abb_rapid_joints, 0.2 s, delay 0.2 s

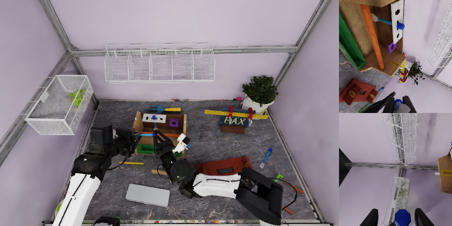R joints 64 112 62 65 34 85, 320 125 267, 86 45 24, 18 16 -97, 43. L joints -6 60 60 -34 24 -90, 317 198 273, 70 -49 -52, 56 -7 83, 8. Camera -60 60 872, 64 1 -77, 0 -100 -2
T_ROB_R: MoveAbsJ [63.8,112.5,62.4,65.4,34.3,85.1], vmax, fine, tool0;
T_ROB_R: g_MoveTo 43.2;
T_ROB_L: MoveAbsJ [-6.4,60.4,60.2,-33.9,23.9,-90.0], vmax, fine, tool0;
T_ROB_L: g_MoveTo 8.5;

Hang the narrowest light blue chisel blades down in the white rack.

T_ROB_R: MoveAbsJ [63.8,112.9,62.3,65.4,34.2,85.3], vmax, fine, tool0;
T_ROB_R: g_MoveTo 43.7;
T_ROB_L: g_MoveTo 0.0;
